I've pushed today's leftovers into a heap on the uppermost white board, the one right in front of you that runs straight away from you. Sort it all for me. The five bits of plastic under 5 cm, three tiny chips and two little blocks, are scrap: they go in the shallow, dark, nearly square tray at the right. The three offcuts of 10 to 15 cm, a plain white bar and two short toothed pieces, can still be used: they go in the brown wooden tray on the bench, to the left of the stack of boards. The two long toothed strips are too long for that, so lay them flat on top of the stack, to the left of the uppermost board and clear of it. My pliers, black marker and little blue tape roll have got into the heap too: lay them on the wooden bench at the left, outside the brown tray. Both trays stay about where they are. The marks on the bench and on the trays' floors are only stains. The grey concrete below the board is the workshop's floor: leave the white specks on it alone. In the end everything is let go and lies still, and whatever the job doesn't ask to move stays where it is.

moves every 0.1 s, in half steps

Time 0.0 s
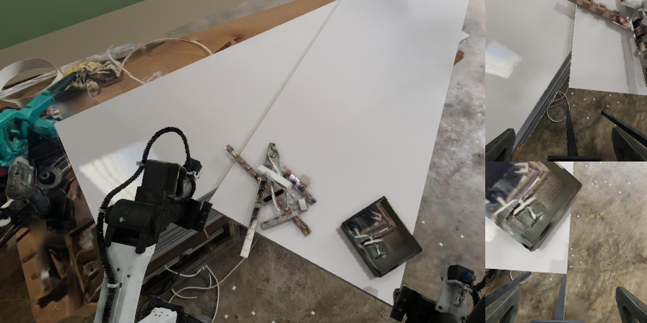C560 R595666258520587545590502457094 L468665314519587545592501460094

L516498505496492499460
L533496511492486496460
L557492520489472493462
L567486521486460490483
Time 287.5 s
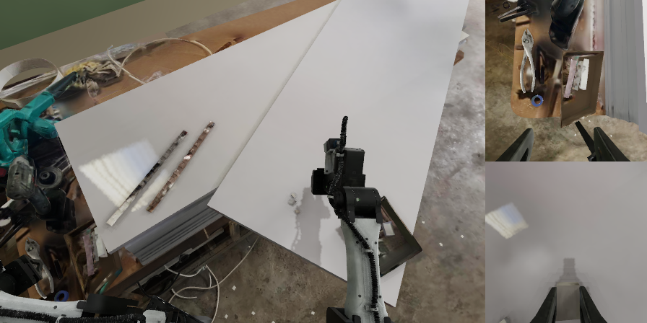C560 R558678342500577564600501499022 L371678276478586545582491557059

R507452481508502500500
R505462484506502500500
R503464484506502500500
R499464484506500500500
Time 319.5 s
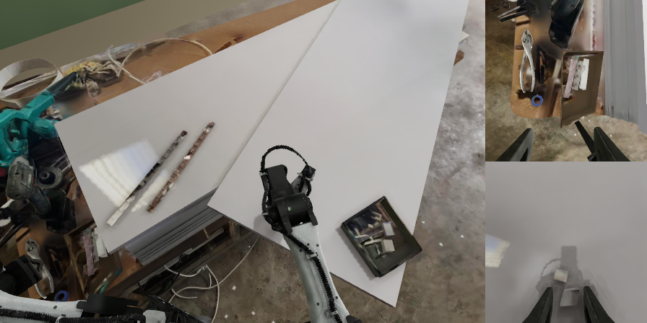C560 R537688326532583545581500442031 L371678276478586545582490557059

R501508497
R501506497
R501506497496500499495
R499506496496500499495
R499506498497500499492
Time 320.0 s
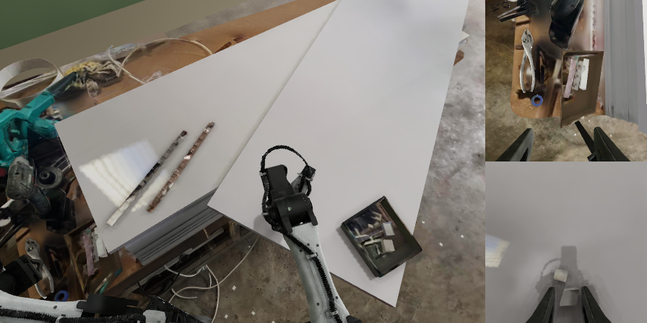C560 R537688326532583545581500442026 L371678276478586545582490557059

R499506498497500499492
R501506497497500499492
R501506497497500499492
R501506497497500499492
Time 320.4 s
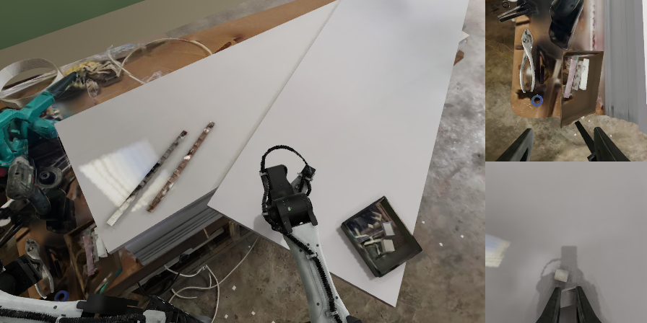C560 R537688326532583545581501442014 L371678276478586545582490557059

R501506497496500499493
R503506497496502499494
R501506496496500499495
R499504498497500499495
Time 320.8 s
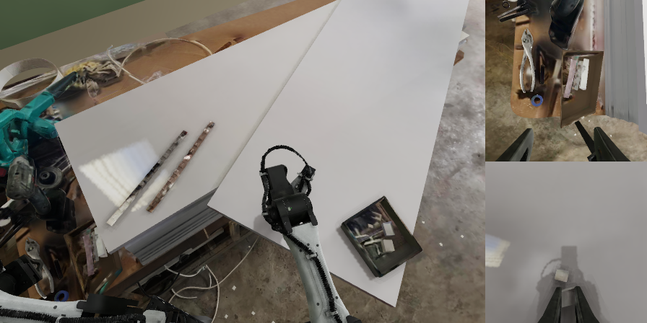C560 R537688326532583545581501442013 L371678276478586545582490557059

R497482490502500499506
R495460485506500500500
R492434482516498499500
R488408481527496500500
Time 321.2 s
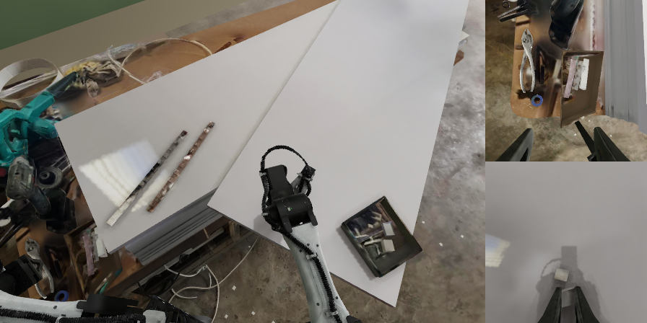C560 R537688325532583545582500442013 L371678276478586545582490557059

R486404475523498499500
R488402481521500500500
R498386482526502502500
R508378472528504502500
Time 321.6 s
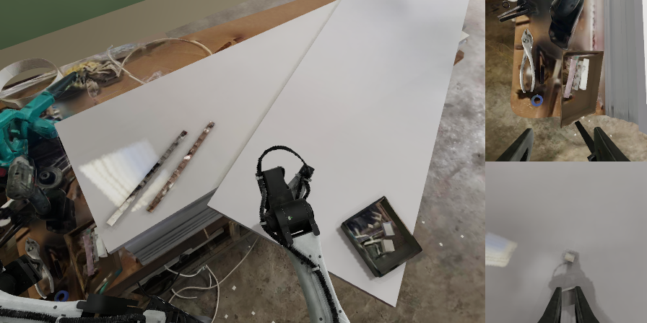C560 R533679323529581551583505445013 L371678276478586545582490557059

R511414476519506500500
R511426482519504500500
R511436488516504499500
R510448493515504500500
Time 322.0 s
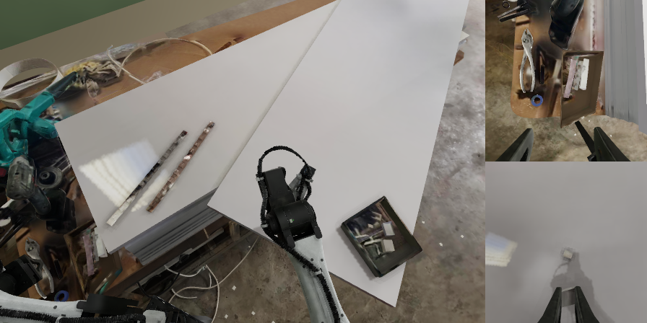C560 R533677322528581552584506445013 L371678276478586545582490557059

R510456497515504500500
R510462499512504498500
R510462499512504498500
R510460499513504500500
R508460500513504500500
R508460500513504500500
R508460498513504500500
R508460500512504498500
R508460500513504500500
R510460499513504500500
R508460500512504498500
R508460498512504498500
R508460498513504500500
R510460499513504500500
R510460499513504500500
R508460500513504500500
R500500500500500500500
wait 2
R500496500
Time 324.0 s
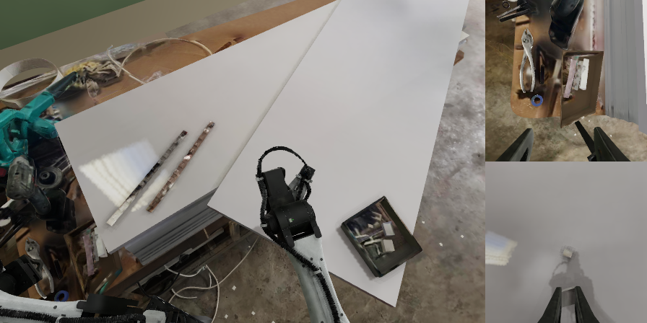C560 R533678322528581551584505446013 L371678276478586545582490557059

R501494502
R501494502
R503492501
R503492501
R501494502
R500496500
R500498500500500500500
R501494502
R501486504
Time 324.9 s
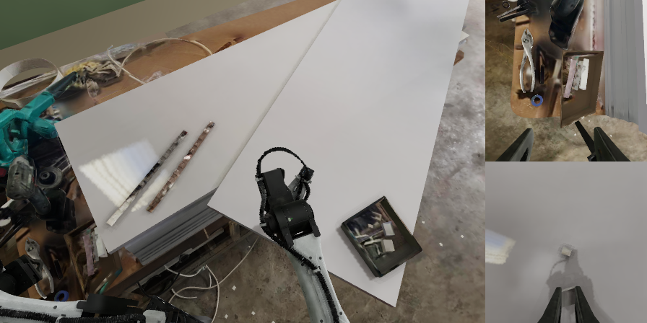C560 R533680321528582549584504446013 L371678276479586545582490557059

R499486503
R499486503
R501486502
R501486504
R501486504
R501486502
R501486502
R501486502
R501486504
R501486502
R501486502
R501486502
R518484497
R533480492
R557476482501500502500
R579458477504502505500
R591436476509502508500
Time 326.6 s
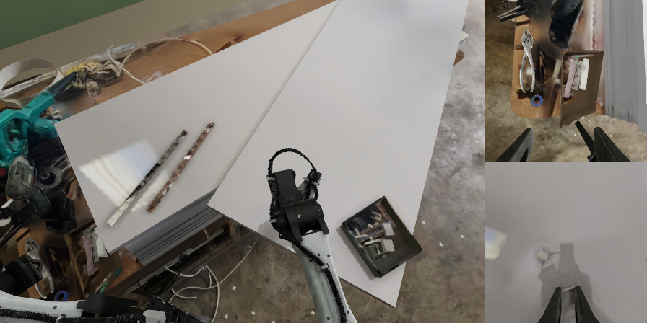C560 R542683319529586542583499445013 L371678276479586545582490557059

R563434480513500507500
R556440478510498505500
R557452476506496505500
R570460470500498506500
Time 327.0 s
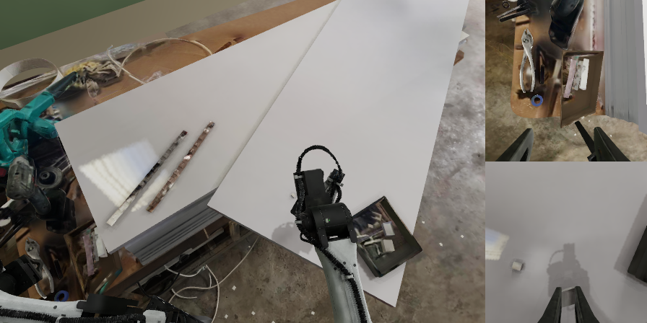C560 R552678316528586543583501444013 L371678276479586545582490557059

R561462473
R565458467501500504500
R563452461501496504500
R572448456499496504500
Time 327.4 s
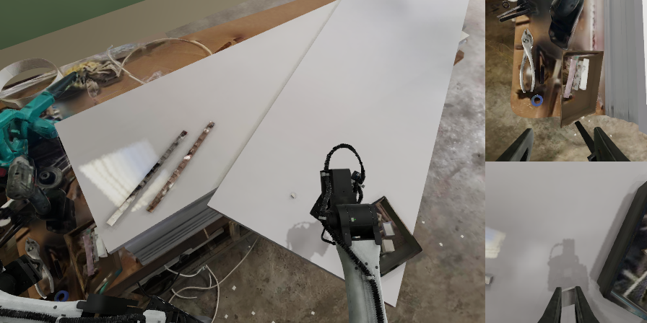C560 R563678314527589538582500442013 L371678276479586545582490557059

R555446462
R559444462503498503500
R559448462503496503500
R569452459501496504500
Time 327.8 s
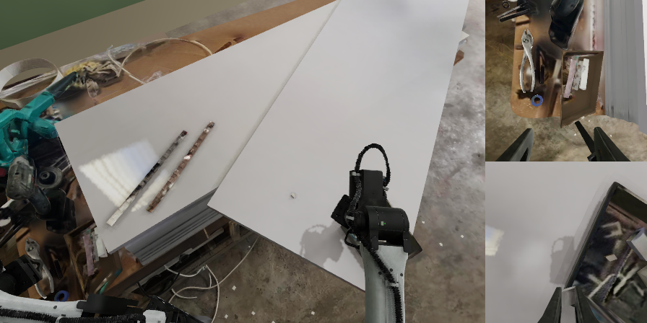C560 R574675310525590536581500442013 L371678276479586545582490557059

R556460466
R551482469501496502500
R544506474499494504500
R529506478501494504500
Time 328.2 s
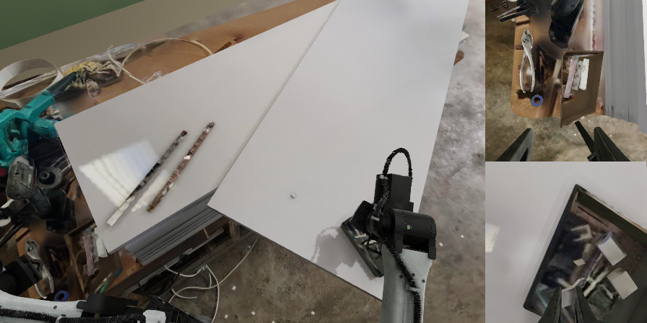C560 R584677305523593530581498441013 L371678276479586545582490557059

R520506491509496501500
R509498503516496499500
R500490506518496498500
R502486512520498498500
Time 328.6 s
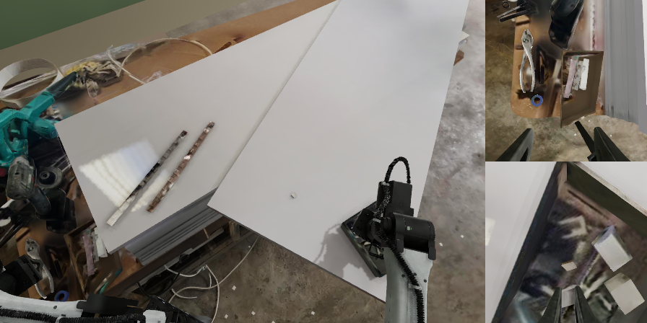C560 R585684303522594526582498442013 L371678276479586545582490557059

R502484514520498498500
R503486510520500498500
R503478510518500498500
R503476510518500498500
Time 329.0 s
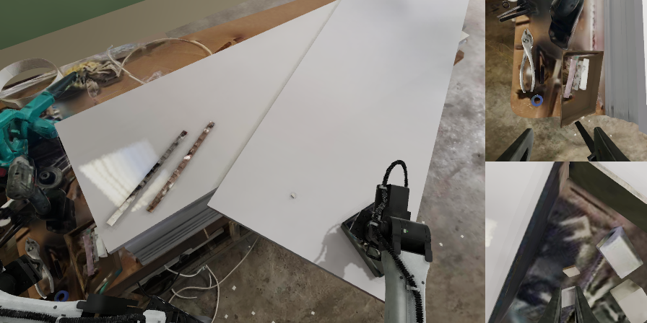C560 R585687303522593529582499443013 L371678276479586545582490557059

R503482510516500499500
R502486506514500498500
R501492504510500499500
R501498502504502499500
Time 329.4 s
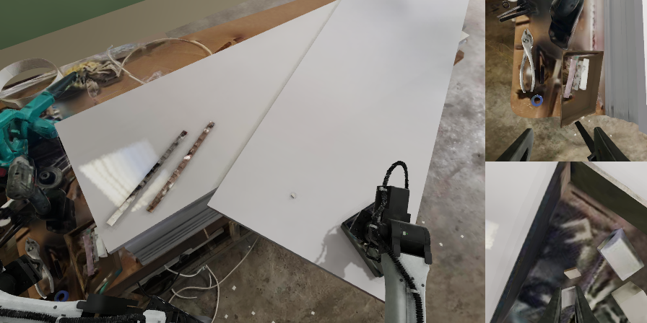C560 R585687303522593531582500443013 L371678276479586545582490557059

R501500502
R501498502502502499517
R503498501502502499517
R503498501502502499511
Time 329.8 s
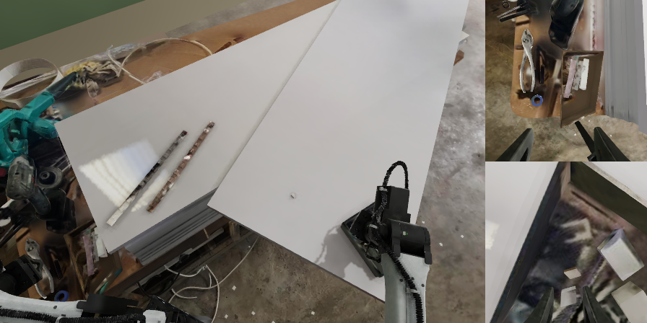C560 R585687303522593531582500443029 L371678276479586545582490557059

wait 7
R500482500
R497466499
R493440498504494499500
R490422495504488499500
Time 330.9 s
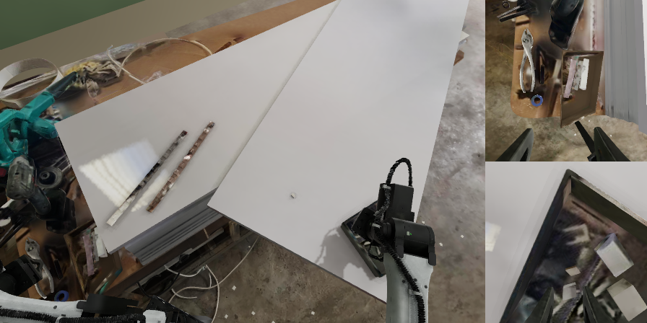C560 R586681305523591534582501443029 L371678276479586545582490557059

R470430499501474497500
R449446504497458499500
R430474511494446500500
R420492519494440500500
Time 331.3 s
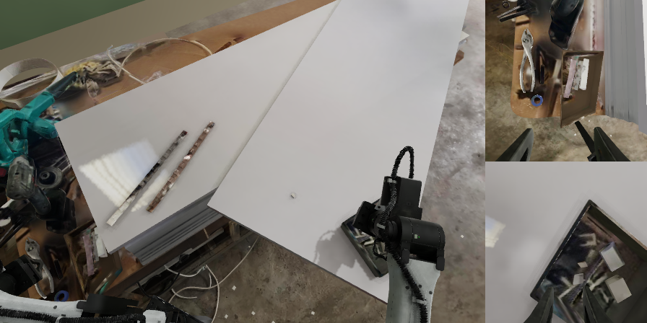C560 R581671307520589541590500456029 L371678276479586545582490557059

R421502523496438499500
R425502528498438501500
R426500532503438501500
R427498535506436500500
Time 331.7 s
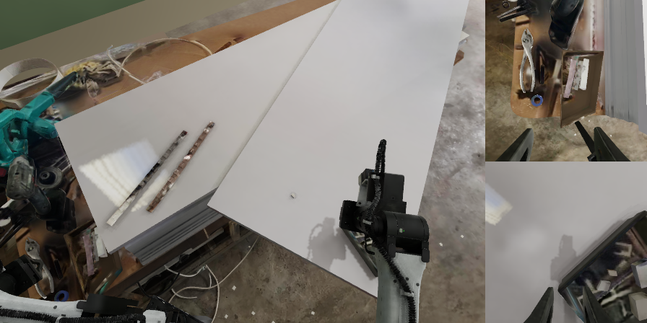C560 R570673310509590542598499482029 L371678276479586545582490557059

R434496531507444502500
R444492534511452503500
R451490536513458502500
R453488538513460502500
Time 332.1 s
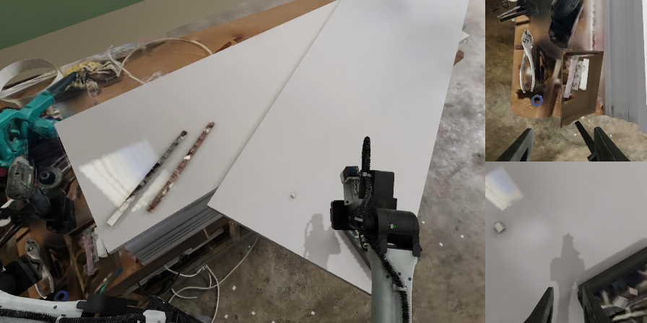C560 R564674313499590544600500502029 L371678276479586545582490557059

R449486539516460503500
R449488539516462503500
R449488537516462503500
R449488537516462503500
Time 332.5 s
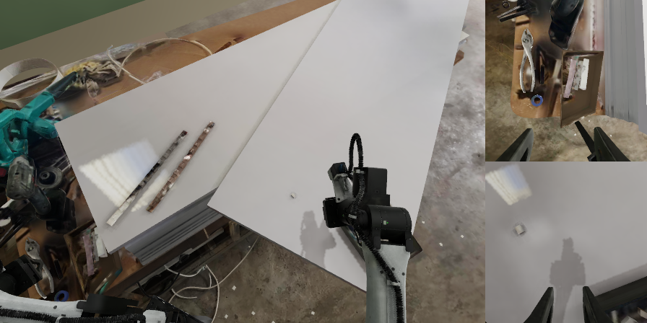C560 R558674316492589546598500517029 L371678276479586545582490557059

R435490548520454504500
R426492552522448504500
R437488545520456504500
R438488543520458504500
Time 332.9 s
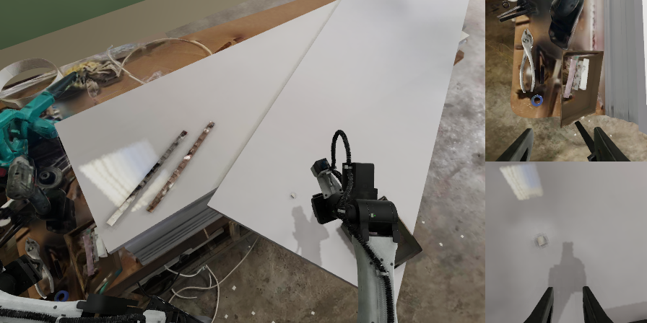C560 R550676321483587547594499535029 L371678276479586545582490557059

R444488536518462505500
R448488533516466505500
R449488531514474506500
R454490527513480507500
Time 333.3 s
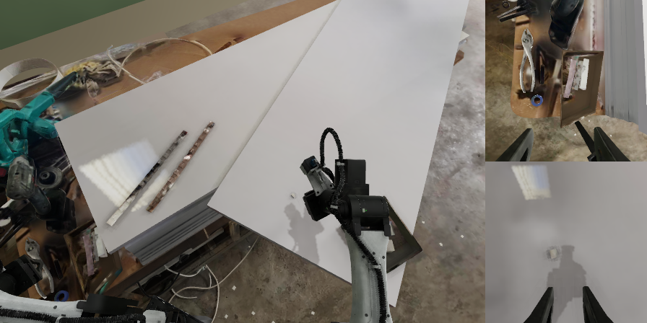C560 R545677324477585547589499546029 L371678276479586545582490557059

R459490523513484507500
R464488524513488507500
R469488522511490507500
R479492513506490506500
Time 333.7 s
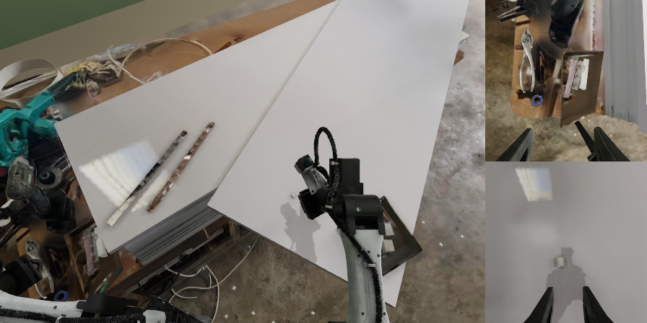C560 R542677326475584548588498548029 L371678276479586545582490557059

R487494506504492505500
R494494500503494503500
R494490500503494503500
R492490500503492503500
R489490499503492503500
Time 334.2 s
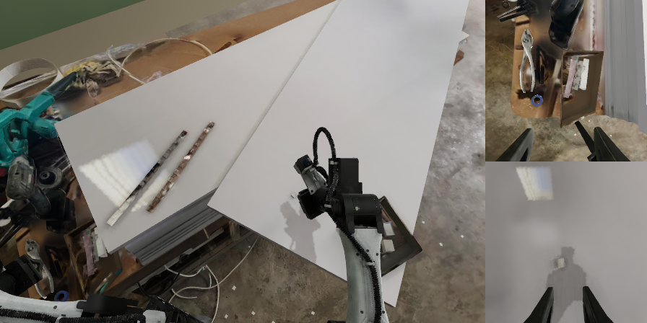C560 R542678326475584548587498548029 L371678276479586545582490557059

R489490499503492503500
R489490499503494503500
R492490500503494503500
R492490500503494503500
R492490500503494503500
R489490499503494503500
R489490499503494503500
R492490500503494503500
R494490500503494503500
R492490500503494503500
R491490499503494503500
R483502505501492504500
R476514512499492504500
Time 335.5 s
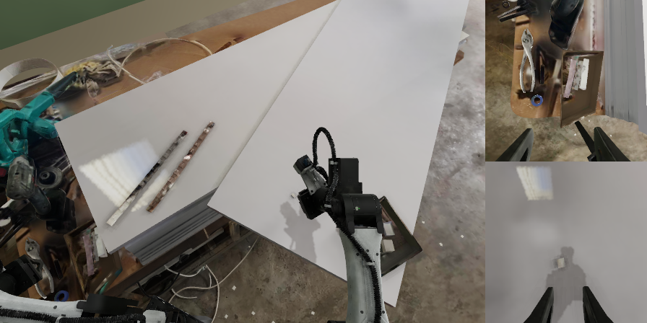C560 R542678326475584548587498549029 L371678276479586545582490557059

R469530522499492504500
R465542534499492503500
R465548534499492503500
R470548532499494503500
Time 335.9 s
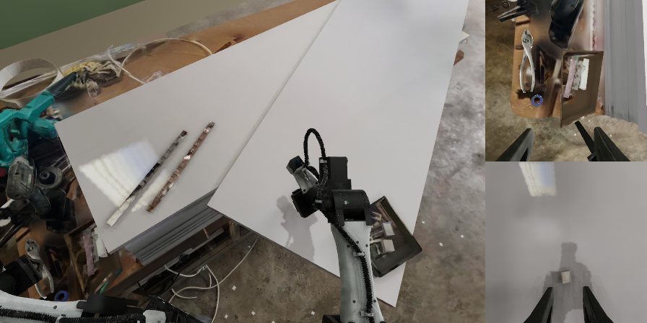C560 R538685329474586544586500552029 L371678276479586545582490557059

R479538527501496502500
R486526521
R488510514505498503500
R488498508507498502500
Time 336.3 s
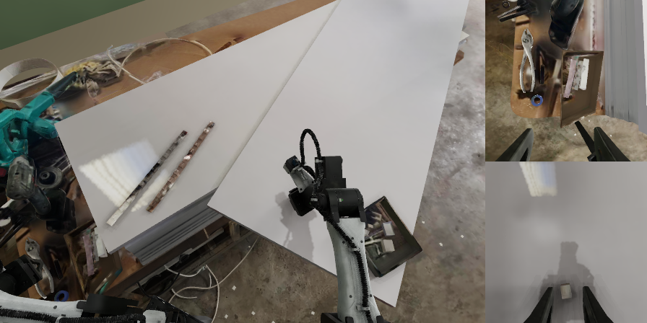C560 R538688331473586544585500552029 L371678276479586545582490557059

R491500505505500503500
R494498502503500503500
R496504499499502503500
R497508499497502503500
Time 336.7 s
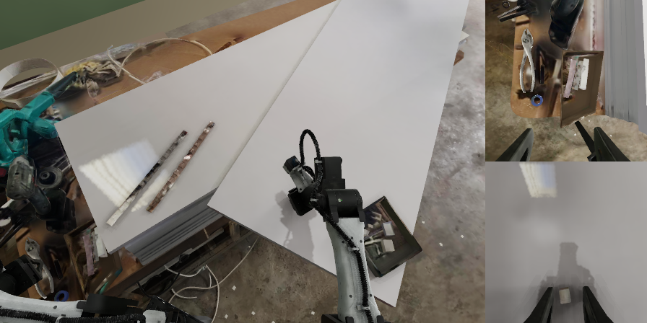C560 R537688331473585545585499552029 L371678276479586545582490557059

R497508497
R497508497
R497508497
R497508497
R497508497
R497508497
R497508497
R497508497
R497508497
R497508497
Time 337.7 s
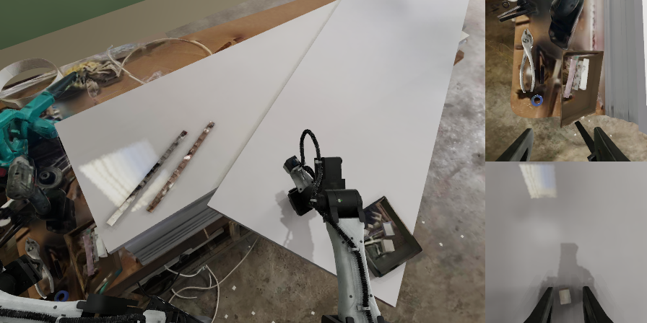C560 R537688331473585545586500552029 L371678276479586545582490557059

R497508497
R497508497
R497508497
R499506496
R499506496
R497506497496500501495
R499506496496500501495
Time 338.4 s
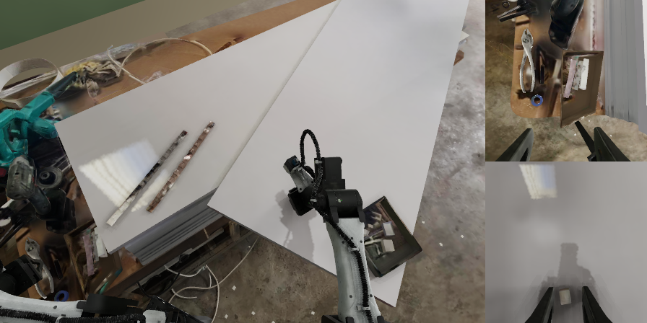C560 R537688331473585545586500551026 L371678276479586545582490557059

R499506496496500499492
R499506496496500499492
R499506496496500499492
R499506496496500499492
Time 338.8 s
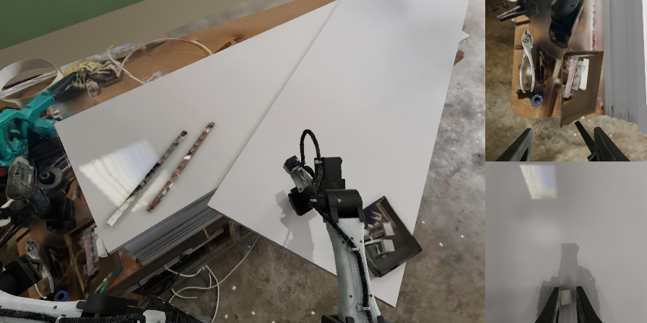C560 R537688331473585545586500551015 L371678276479586545582490557059

R499506498496500499493
R499506498497500499494
R499506498497500499495
R499506498497500499495
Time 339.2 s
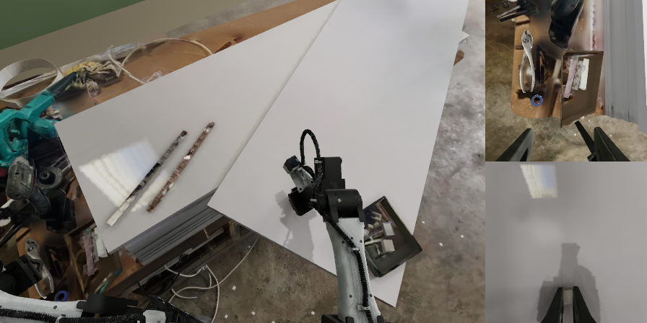C560 R537688331472585545586501551010 L371678276479586545582490557059

R499506498497500499495
R499504498497500499495
R504482492500500500506
R508460487504502501500
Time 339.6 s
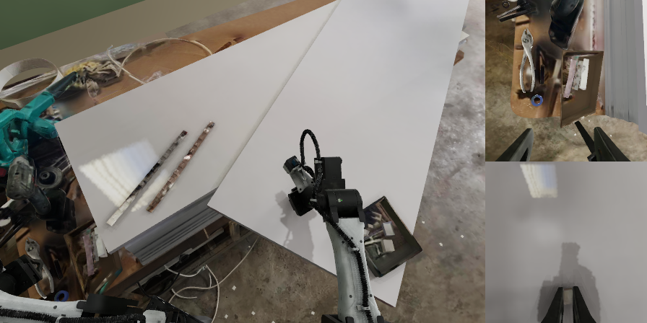C560 R537688331472585544586501551010 L371678276479586545582490557059

R513434488514502504500
R516410491525502505500
R512400486525502505500
R514394477522500504500
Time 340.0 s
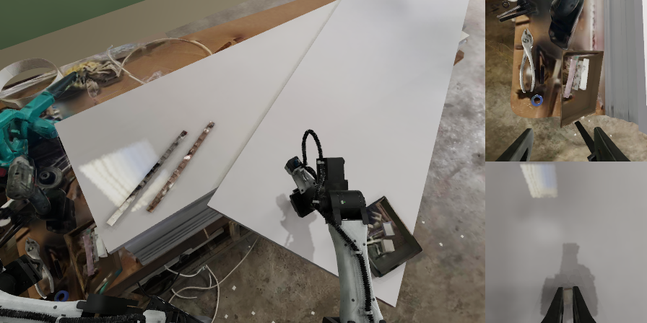C560 R538685329473585545586501551010 L371678276479586545582490557059

R513402481520500504500
R510414484516498503500
R504426486515498502500
R501438489513498502500
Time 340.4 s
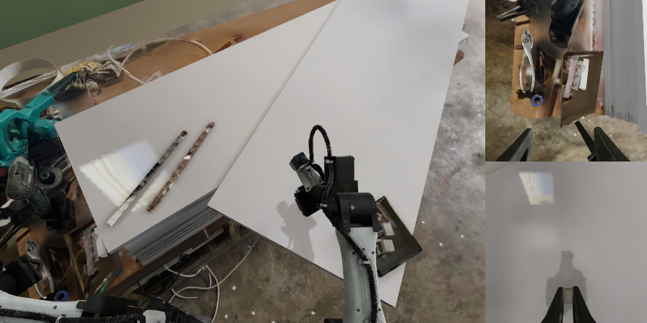C560 R539677328473582550586498550010 L371678276479586545582490557059

R499464490509498501500
R500468492509498501500
R498466494509498501500
R498464494509498501500
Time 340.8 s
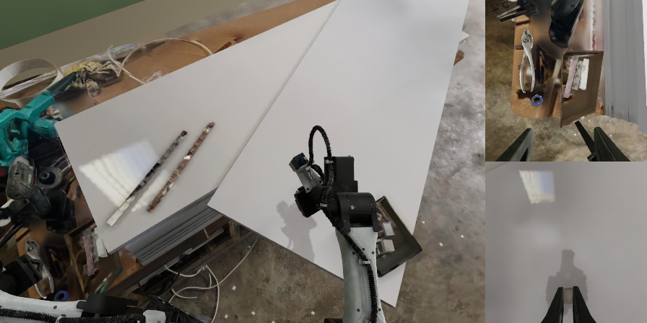C560 R539677327473583549586499550009 L371678276479586545582490557059

R499462496511498501500
R501462497511498501500
R499462498511498501500
R499462498511498501500
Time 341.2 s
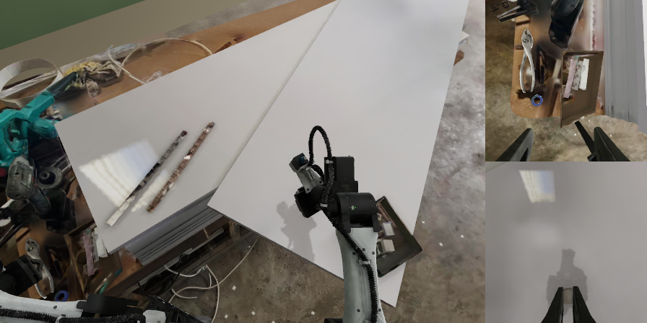C560 R539677327473583549586499550009 L371678276479586545582490557059

R499462498511498501500
R500466500511498501500
R500468500511498501500
R500468500511498501500
R500468500511498501500
R500468500511498501500
R500468500511498501500
R500468500511498501500
R500468500511498501500
R500470500511498501500
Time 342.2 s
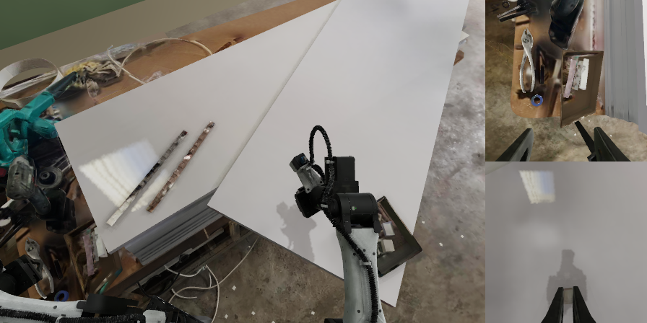C560 R539676327473583549586499550009 L371678276479586545582490557059

R498470501509498501500
R498472501509498501500
R501476502509498501500
R500486500
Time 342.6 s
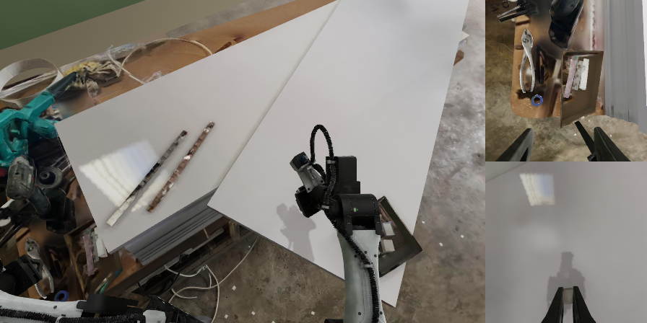C560 R539674327472582550586498550009 L371678276479586545582490557059

R500486500
R500486500
R500486500
R501486502
R501488502
R500486500
R501488502
R501486502
R500486500
R514486491
R528484483504500499500
R553482469501506497500
R572476463501510497500
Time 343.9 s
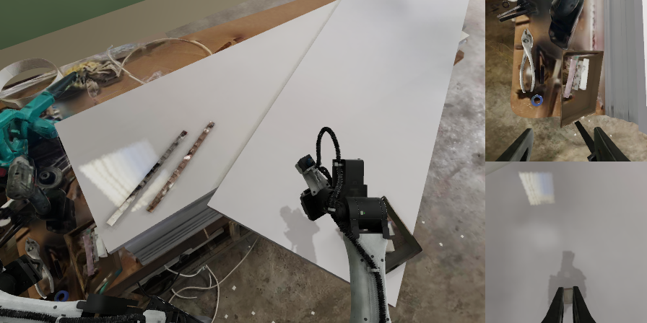C560 R543674324473582550588499548009 L371678276479586545582490557059

R577480457499512496500
R577484453497514497500
R574492448492514496500
R572498444488514495500
